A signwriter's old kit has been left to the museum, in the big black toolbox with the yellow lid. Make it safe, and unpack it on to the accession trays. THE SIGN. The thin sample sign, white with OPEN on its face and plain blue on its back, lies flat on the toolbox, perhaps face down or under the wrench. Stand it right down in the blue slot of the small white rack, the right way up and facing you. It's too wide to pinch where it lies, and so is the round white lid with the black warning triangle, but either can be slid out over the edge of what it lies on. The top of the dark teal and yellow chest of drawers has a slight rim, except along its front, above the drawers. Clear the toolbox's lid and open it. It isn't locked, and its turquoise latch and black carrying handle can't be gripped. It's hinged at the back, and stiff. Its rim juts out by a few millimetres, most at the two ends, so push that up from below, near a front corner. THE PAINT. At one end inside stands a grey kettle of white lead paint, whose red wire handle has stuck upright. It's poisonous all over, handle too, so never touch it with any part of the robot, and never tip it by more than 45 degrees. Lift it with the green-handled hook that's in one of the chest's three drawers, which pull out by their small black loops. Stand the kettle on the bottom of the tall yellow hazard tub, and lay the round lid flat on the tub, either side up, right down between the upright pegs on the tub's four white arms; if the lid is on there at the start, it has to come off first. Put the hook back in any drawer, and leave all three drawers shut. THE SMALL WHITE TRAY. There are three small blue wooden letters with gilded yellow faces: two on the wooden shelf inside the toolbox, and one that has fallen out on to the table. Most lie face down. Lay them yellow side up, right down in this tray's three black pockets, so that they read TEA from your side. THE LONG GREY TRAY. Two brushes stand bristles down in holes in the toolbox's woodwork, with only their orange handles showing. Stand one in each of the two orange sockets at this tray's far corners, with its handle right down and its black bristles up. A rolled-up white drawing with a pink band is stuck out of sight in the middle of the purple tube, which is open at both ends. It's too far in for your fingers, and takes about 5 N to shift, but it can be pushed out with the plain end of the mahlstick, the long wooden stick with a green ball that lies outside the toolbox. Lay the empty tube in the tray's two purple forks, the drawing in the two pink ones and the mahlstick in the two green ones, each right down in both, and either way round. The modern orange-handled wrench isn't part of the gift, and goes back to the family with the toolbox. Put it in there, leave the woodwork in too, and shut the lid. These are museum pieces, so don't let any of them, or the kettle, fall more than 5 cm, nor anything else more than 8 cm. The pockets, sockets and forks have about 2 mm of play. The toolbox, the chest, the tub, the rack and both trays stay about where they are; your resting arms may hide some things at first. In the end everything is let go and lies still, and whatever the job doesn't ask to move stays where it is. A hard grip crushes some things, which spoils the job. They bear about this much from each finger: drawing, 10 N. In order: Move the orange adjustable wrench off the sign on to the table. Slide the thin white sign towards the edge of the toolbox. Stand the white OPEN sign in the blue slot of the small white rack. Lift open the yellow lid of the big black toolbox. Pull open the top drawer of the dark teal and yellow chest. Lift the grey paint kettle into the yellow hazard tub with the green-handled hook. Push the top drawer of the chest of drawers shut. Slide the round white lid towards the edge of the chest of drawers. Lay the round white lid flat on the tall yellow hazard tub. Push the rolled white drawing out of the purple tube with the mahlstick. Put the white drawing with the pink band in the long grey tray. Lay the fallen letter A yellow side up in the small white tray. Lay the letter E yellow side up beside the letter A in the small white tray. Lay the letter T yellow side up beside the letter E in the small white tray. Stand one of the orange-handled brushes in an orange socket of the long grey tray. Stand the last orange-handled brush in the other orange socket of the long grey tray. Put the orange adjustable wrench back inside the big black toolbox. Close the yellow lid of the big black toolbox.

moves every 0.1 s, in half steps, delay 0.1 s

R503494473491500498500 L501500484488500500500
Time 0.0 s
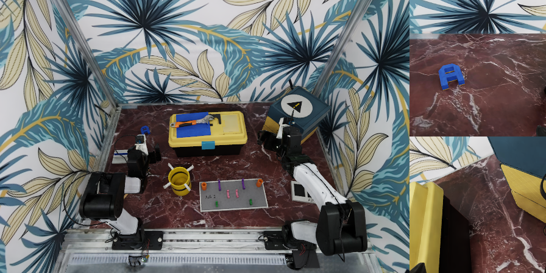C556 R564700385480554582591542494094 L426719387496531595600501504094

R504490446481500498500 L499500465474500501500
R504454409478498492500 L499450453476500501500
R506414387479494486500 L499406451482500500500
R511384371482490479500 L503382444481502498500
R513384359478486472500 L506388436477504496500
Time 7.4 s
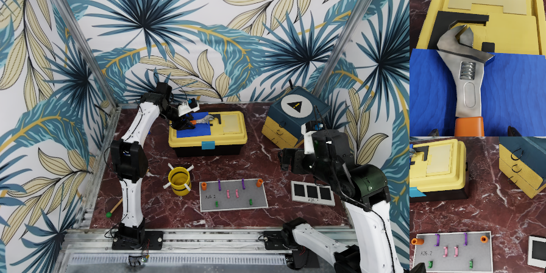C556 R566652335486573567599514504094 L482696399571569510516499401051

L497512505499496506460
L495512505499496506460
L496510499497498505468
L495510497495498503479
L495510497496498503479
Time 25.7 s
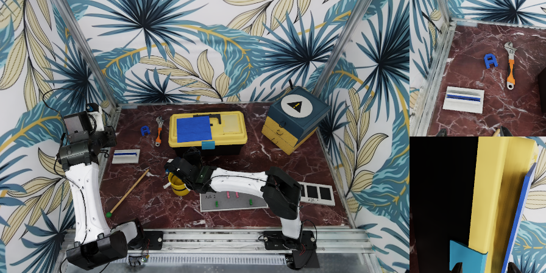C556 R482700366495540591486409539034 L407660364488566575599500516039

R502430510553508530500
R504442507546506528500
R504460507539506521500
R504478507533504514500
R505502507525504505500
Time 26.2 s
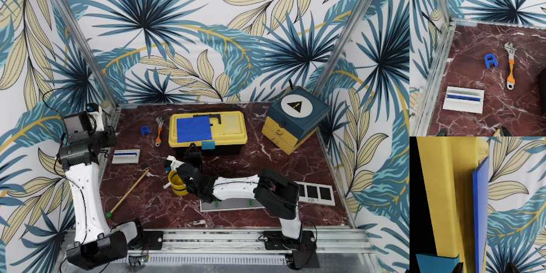C556 R482695369494513599499401513034 L407660364488566575599500516039

R510516508520504498500
R511508506514504499500
R511498502510502500500
R512490500507500503500
R510490500
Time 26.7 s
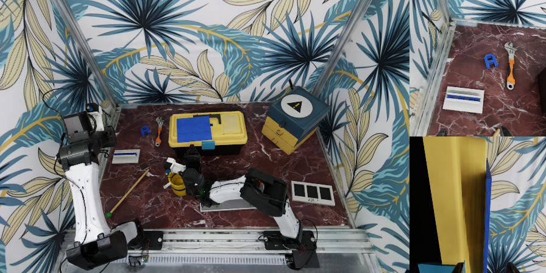C556 R481697369495503600498400503034 L407660364488566575599500516039

R510498500
R510500500
R508500500
R504496499
R502494500
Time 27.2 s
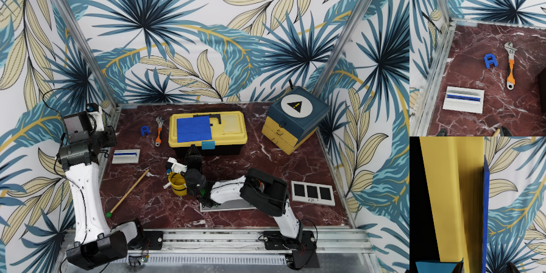C556 R483698369496503600498400503034 L407660364488566575599500516039

R500494500
R500494498
R500494500
R500494500
R500494500
R500494500
R500494500
R500494500
R498496513
R495498527500498500500
R494498542
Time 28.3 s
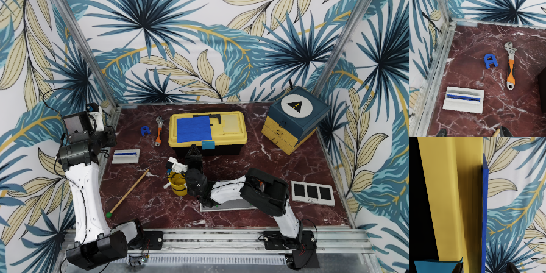C556 R483697371496503600498400502033 L407660364488566575599500516039

R489498549
R485500548500498500500
R482508542
R481520528497498495500
R480530514496496493500
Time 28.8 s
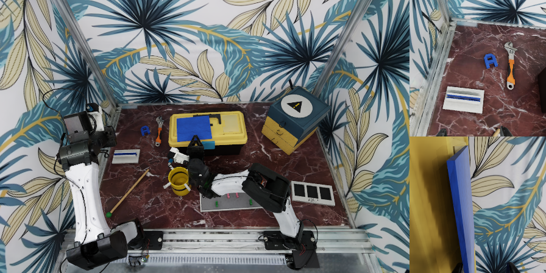C556 R485693379498501600502400501033 L407660364488566575599500516039

R481532506495496493500
R480528504497496495500
R482528503497498495500
R482526503
R486522503497498496467
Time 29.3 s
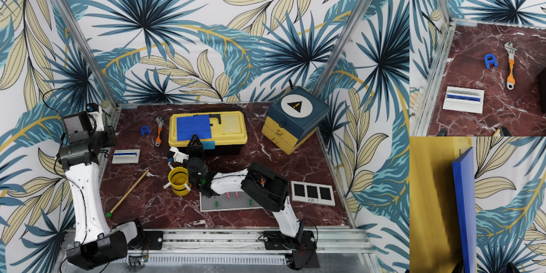C556 R484695380497502600500400502033 L407660364488566575599500516039

R492512502498498498467
R496502501500500500488
R496500501
hold
hold
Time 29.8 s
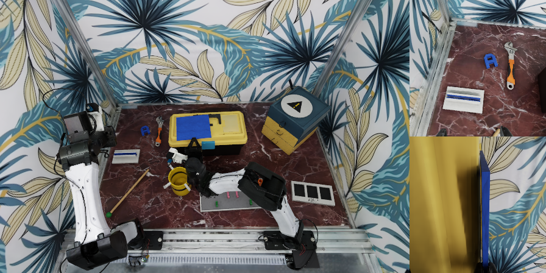C556 R483697380497502600499400502003 L407660364488566575599500516039

hold
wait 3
R504486489498500498498 L529488513514522497500
R504474481497502496498 L558478525525544493500
R507450472498498509498 L587472528537564491500
R505426464500494522498 L600468529545574489500
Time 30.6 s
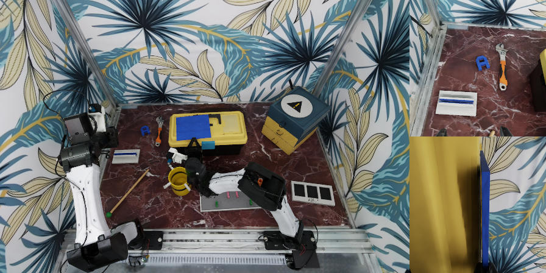C556 R482697380496503600498400503004 L413660365500561579600496503039

R518410466502488551498 L607468528549580488500
R531408473505486575498 L609466525551584490500
R544420483503482589498 L611462525553584490500
R542428488503478597498 L610460521555586491500
R541430492502474604498 L610464519553584490500
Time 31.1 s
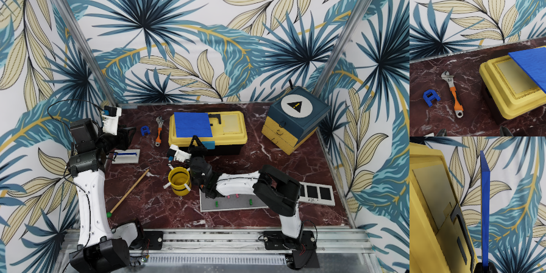C556 R486685375488500599532405504004 L431660369542539582590491458039

R540422494501470608498 L607472517551582490500
R535418493502466612498 L589490517537568491500
R535418491502464612498 L570502513525554491500
R535422491499462610498 L542496506519534494500
R539426492497462609498 L524492499514522497500
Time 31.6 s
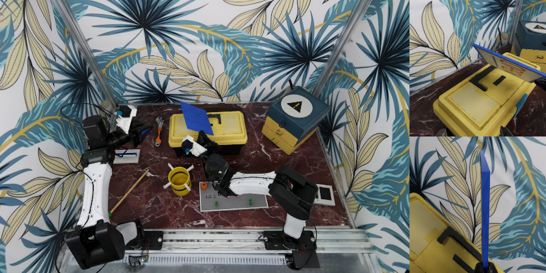C556 R492677376476492597574434513004 L445660373571522567569495428039

R546428493497466607498 L514490497510512500500
R552430494496472605498 L510492498506510499500
R541438490497480586498 L508496498504508499500
R532444488499486569498 L508496498504506499500
R521454484501490547498 L506498501
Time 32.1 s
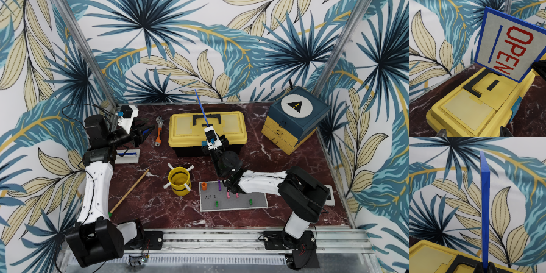C556 R499670378471482594595486527004 L447659372575518564565497424039

R518464486502492530498
R518470486504496520498
R516472487505496515498
R516472487504498511498
R516474489504498509498
